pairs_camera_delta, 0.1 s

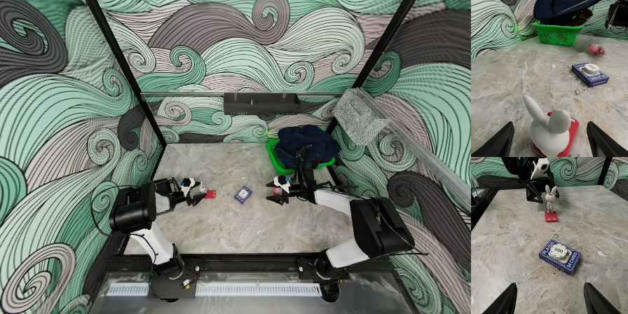R 162 168 744, -94 11 33, 14 -76 64, 67. L -182 172 813, 85 -24 48, 50 65 -57, 74. Camera 799, 0 -65 -76

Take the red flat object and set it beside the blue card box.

R: grip=+1 | L: position x=-8 y=-5 z=-12 rotation rx=+0.2 ry=-0.4 rz=+0.1 grip=-1
